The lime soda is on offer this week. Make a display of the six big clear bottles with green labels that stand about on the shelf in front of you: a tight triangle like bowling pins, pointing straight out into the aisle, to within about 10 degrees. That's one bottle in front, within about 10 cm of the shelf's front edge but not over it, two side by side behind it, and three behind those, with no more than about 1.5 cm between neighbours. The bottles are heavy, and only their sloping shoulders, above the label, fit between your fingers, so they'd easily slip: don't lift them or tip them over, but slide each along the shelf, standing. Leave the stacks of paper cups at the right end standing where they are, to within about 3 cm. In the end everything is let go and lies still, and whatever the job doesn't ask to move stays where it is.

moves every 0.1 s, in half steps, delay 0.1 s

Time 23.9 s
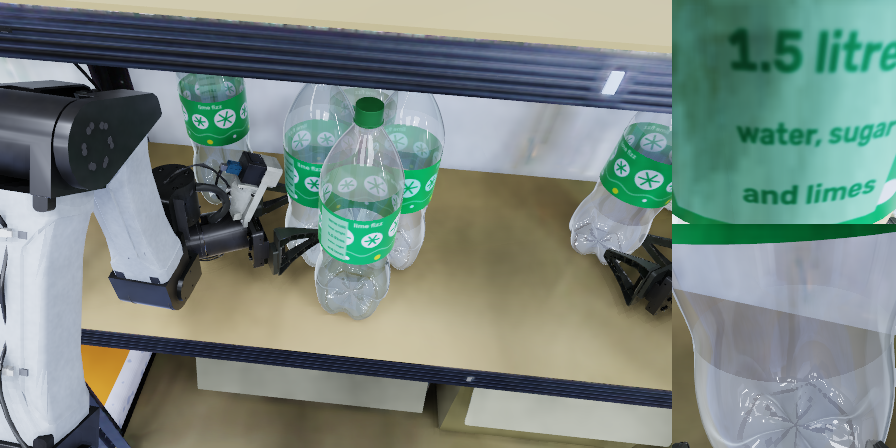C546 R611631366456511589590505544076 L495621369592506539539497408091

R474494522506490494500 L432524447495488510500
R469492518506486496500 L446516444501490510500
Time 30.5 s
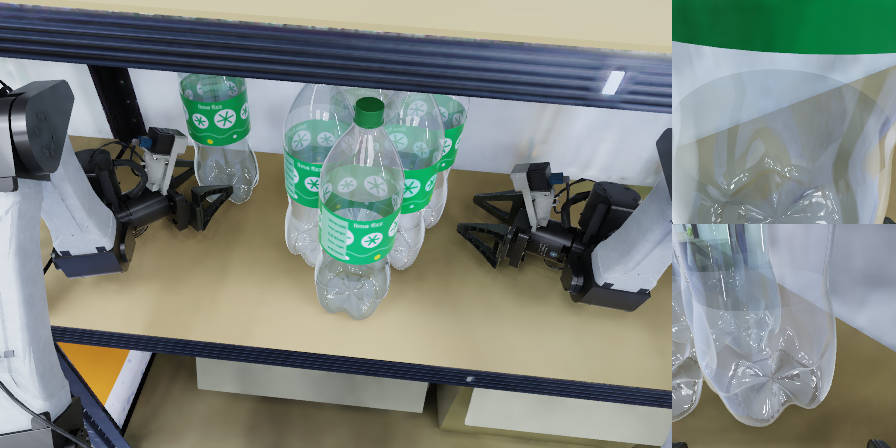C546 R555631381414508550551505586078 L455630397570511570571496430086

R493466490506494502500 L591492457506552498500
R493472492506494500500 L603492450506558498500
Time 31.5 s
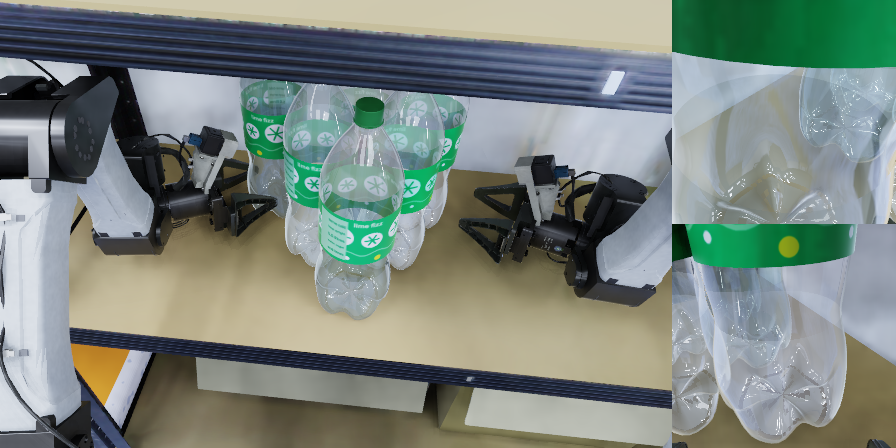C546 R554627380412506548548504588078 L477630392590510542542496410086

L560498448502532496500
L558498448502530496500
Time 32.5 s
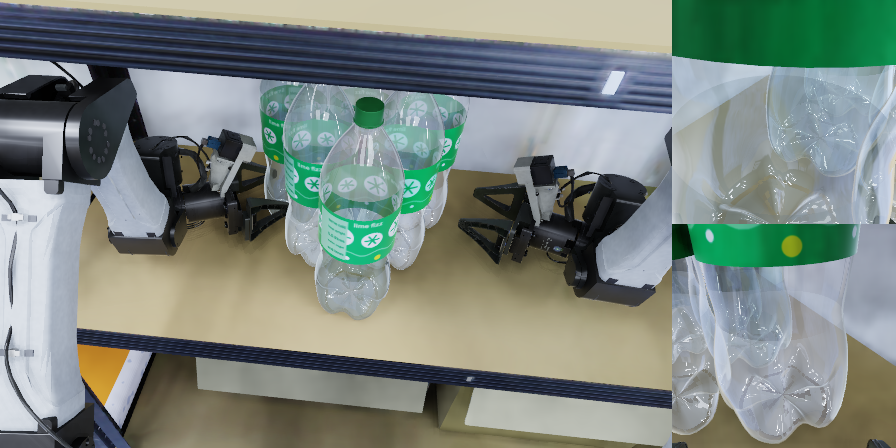C546 R554627379412507548548503588078 L484630389593509536536497407086

L544496467502520498500
L544496467502520498500
L544496467502520498500
L544494467502520498500
L544496467502520498500
L544496467502520498500
L519496483502510500506
L496498498500500500506
L484496495
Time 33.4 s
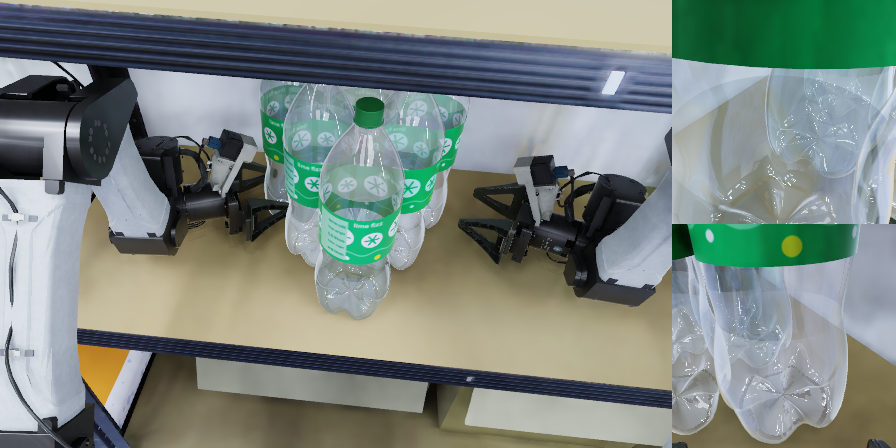C546 R554627379412507548548503588078 L484630389593509536536497407090

L471494494502500498500
L455490487502500496500
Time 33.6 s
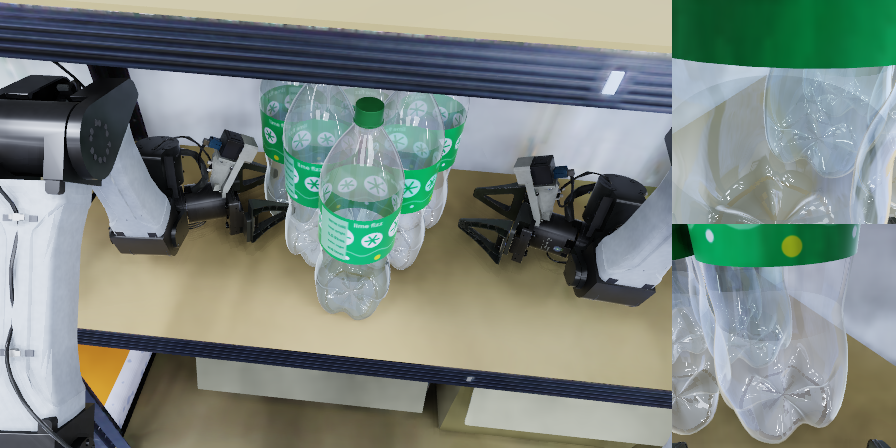C546 R554627379412507548548503588078 L484630389593509535536497407091

L443488482
L442490480500496496500
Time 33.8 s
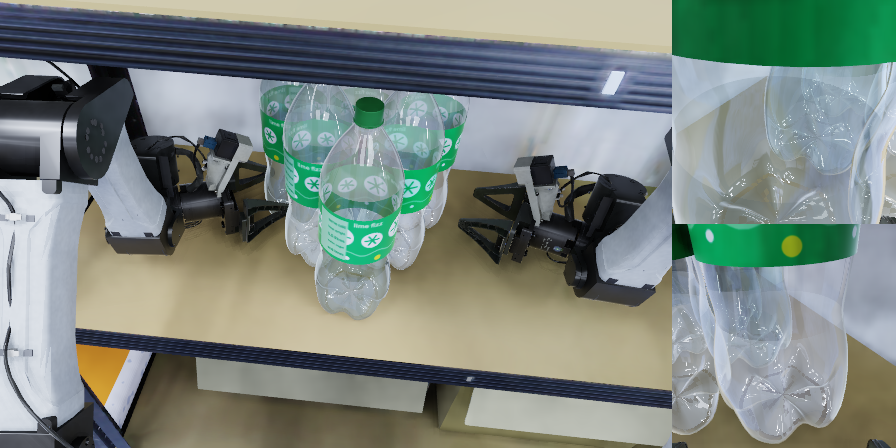C546 R554627379412507548548503588078 L482629389593508535535498406092

L450490478500494498500
L462488477502494498500
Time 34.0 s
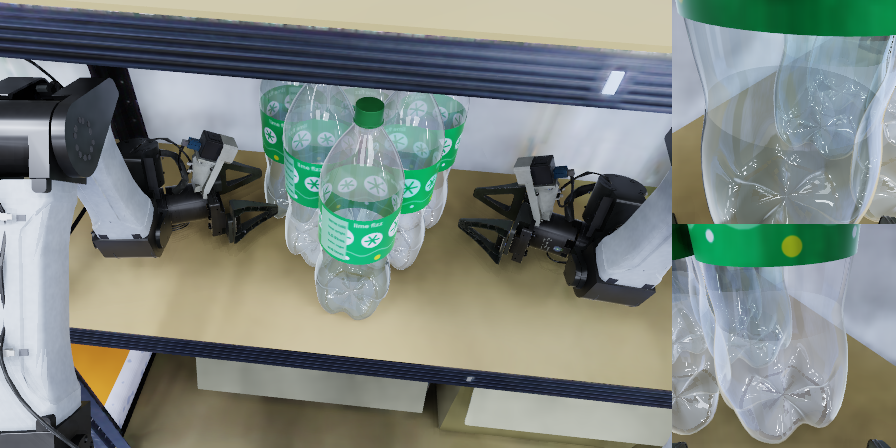C546 R554627379412507548548503588078 L477630388593508536536496407092

L467484480504494498500
L469480484504494498500
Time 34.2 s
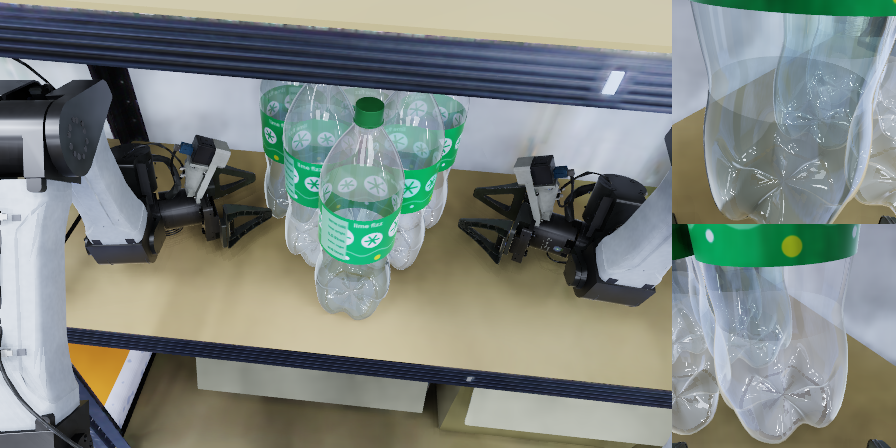C546 R554627379412507548548503588078 L475630387593507537537496407092

L469480486502494498500
L471480486502494498500
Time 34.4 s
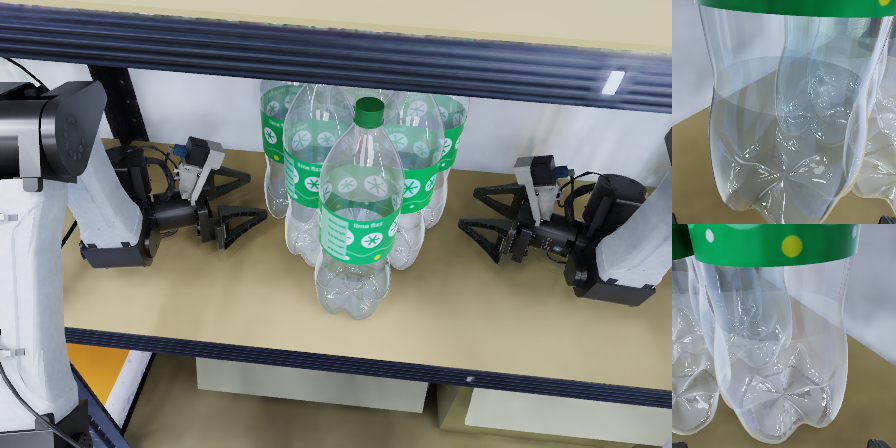C546 R554627379412507548548503588078 L473630386592507538538496408092

L471478488504494500500
L473478488504494500500
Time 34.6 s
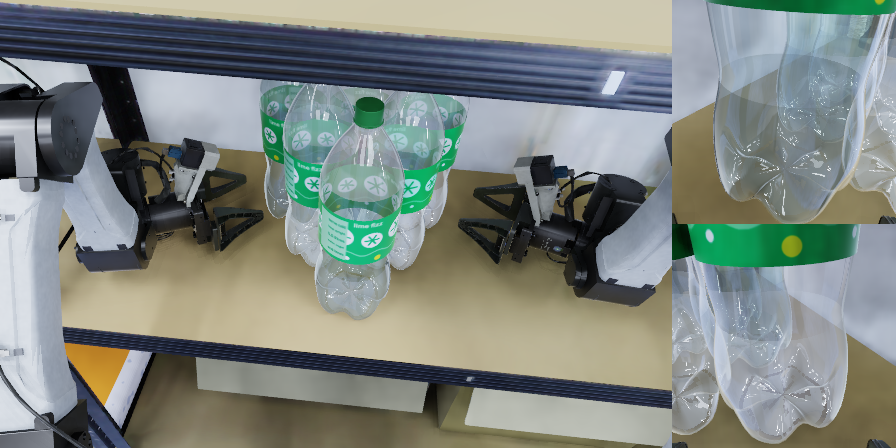C546 R554627379412507548548503588078 L472630385592506539539495408092

L477476490504494500500
L481474491506496500500
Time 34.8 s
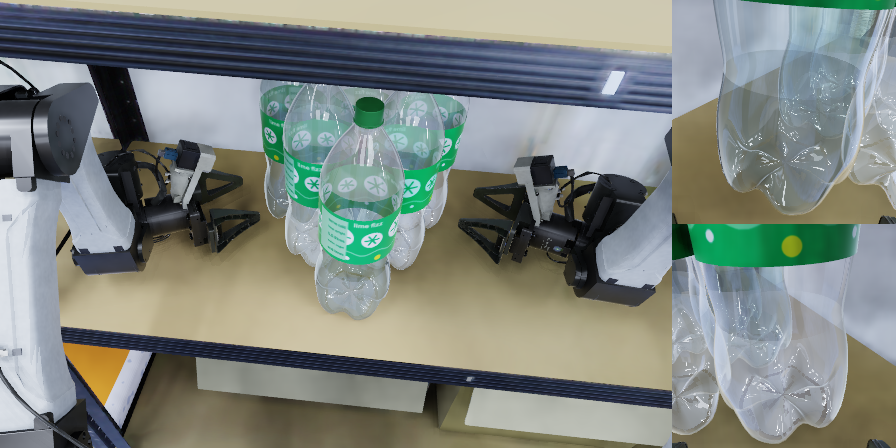C546 R554627379412507548548503588078 L471630385592506540540494409092

L485474493506498500500
L488476495506498502500
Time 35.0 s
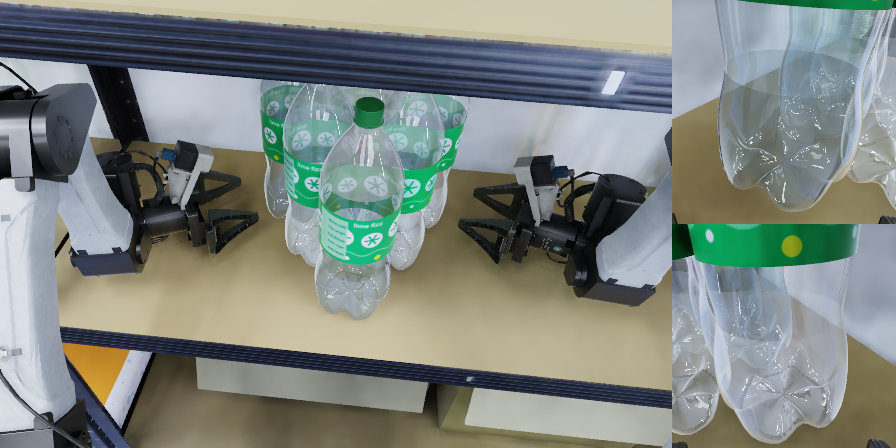C546 R554627379412507548548503588078 L470630384591506540540494409092

L488476495506496502500
L488476495506496502500
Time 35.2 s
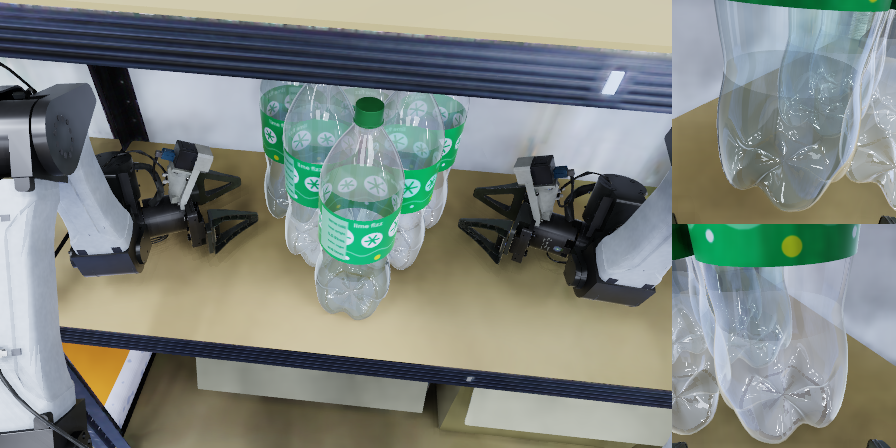C546 R554627379412507548548503588078 L470630384592506540540494409092

L490480499506498502500
L494490498
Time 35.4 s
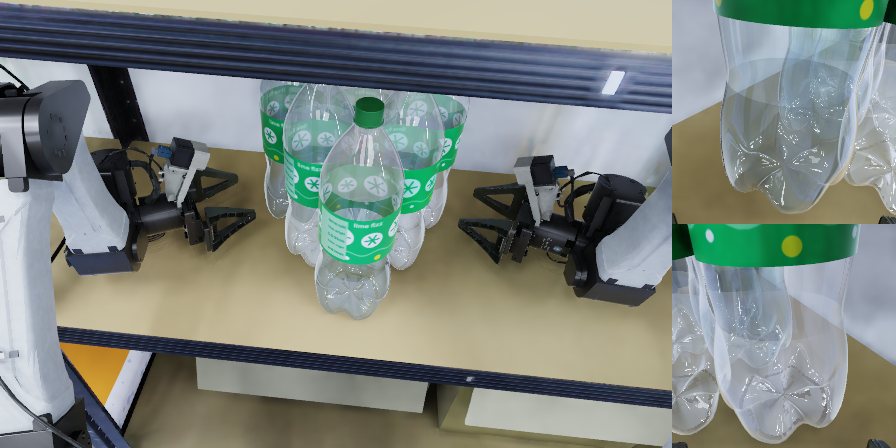C546 R554627379412507548548503588078 L469628384591506541541495409092

L498498498
hold
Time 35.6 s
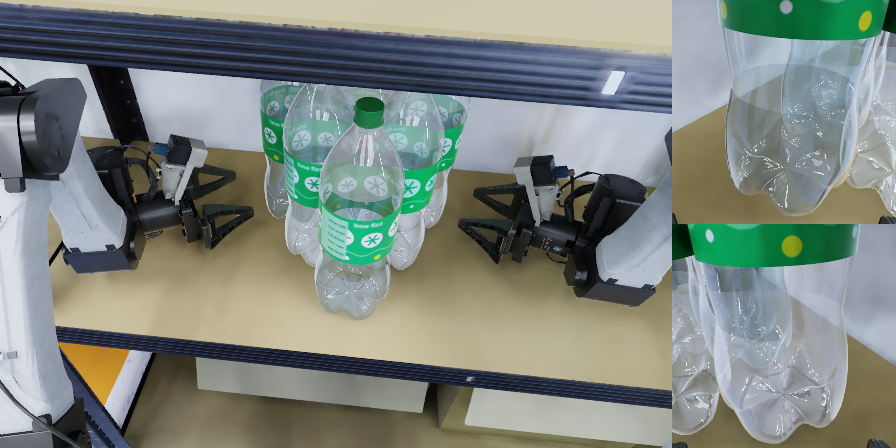C546 R554627379412507548548503588078 L469627384591505541541496409092

hold
hold
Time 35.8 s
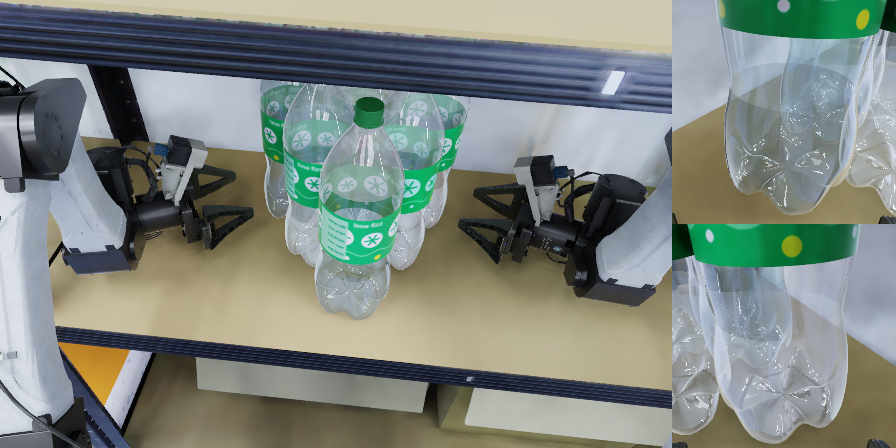C546 R554627379412507548548503588078 L469627384591506541541497409092

hold
hold
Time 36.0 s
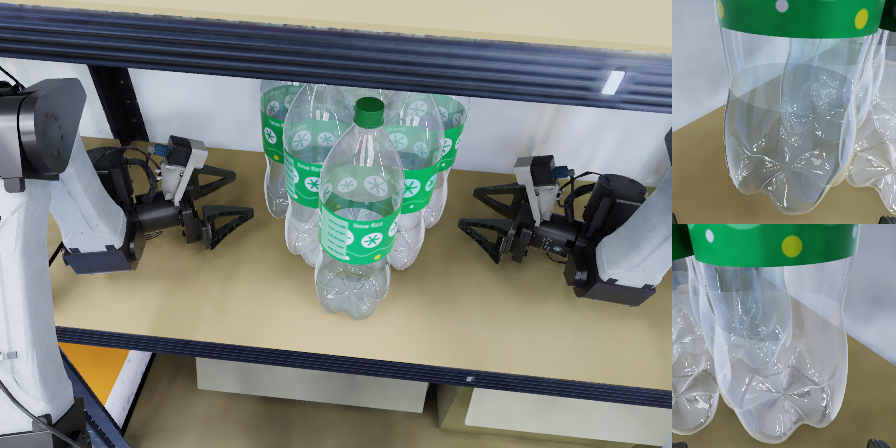C546 R554627379412507548548503588078 L469627384591505541541497409092

hold
hold
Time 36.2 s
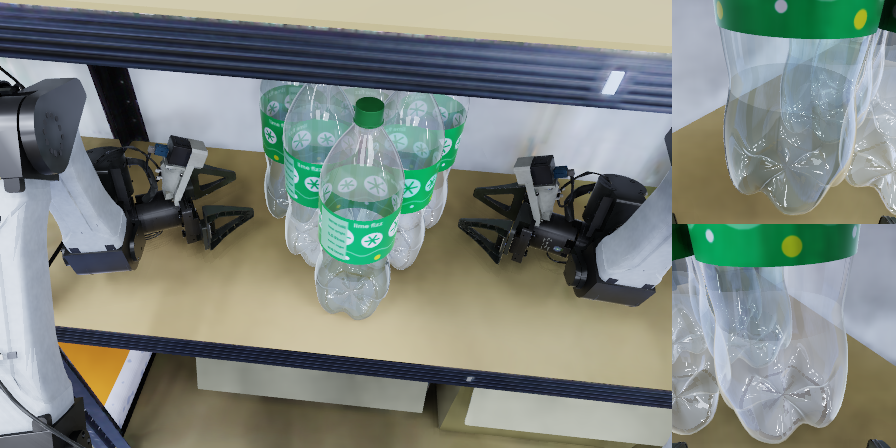C546 R554627379412507548548503588078 L469627384591505541541497409092

hold
hold
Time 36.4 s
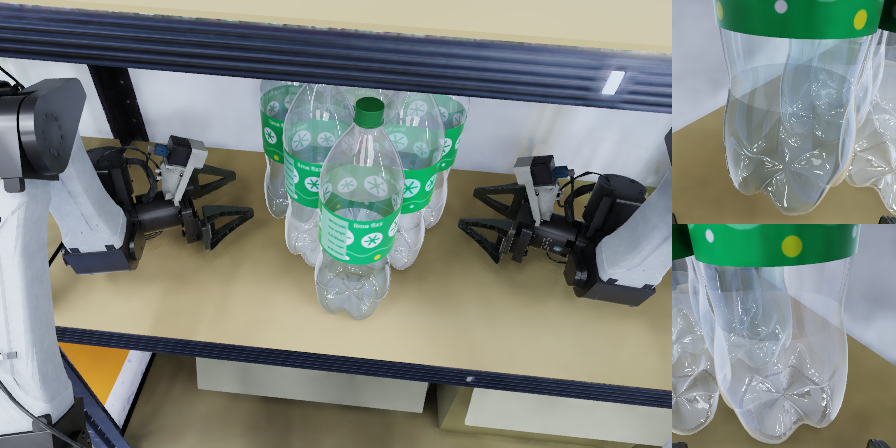C546 R554627379412507548548503588078 L469627384591505541541497409092

hold
hold
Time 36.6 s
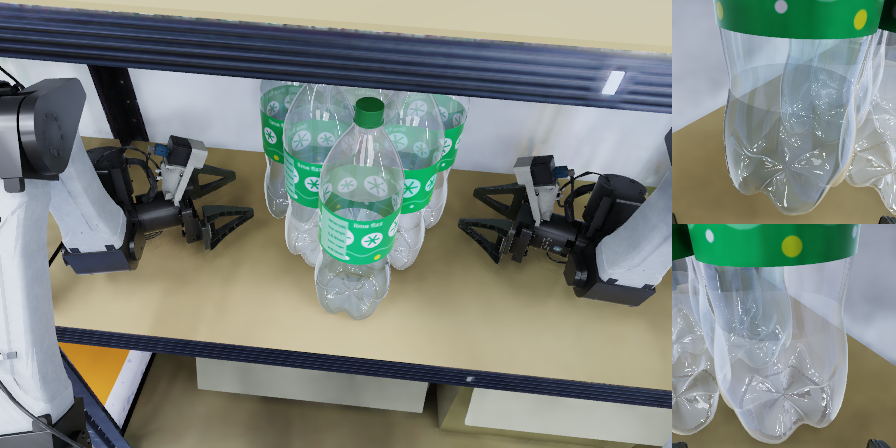C546 R554627379412507548548503588078 L469627384591505541541497409092

hold
hold
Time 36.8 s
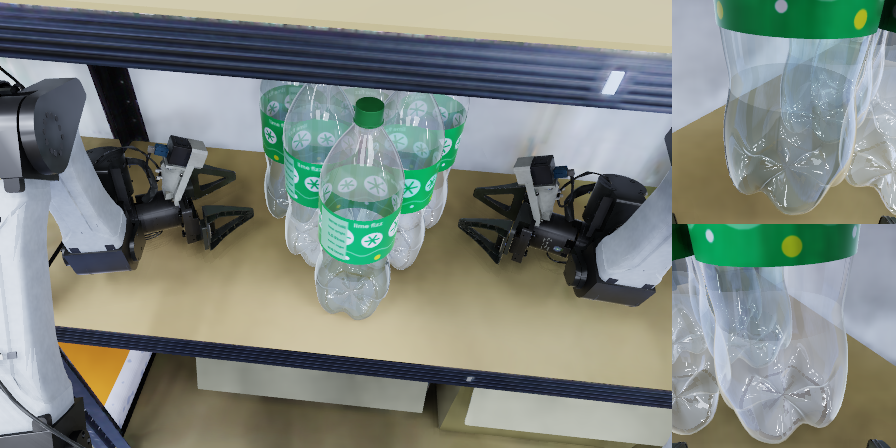C546 R554627379412507548548503588078 L469627384591505541541497409092

done
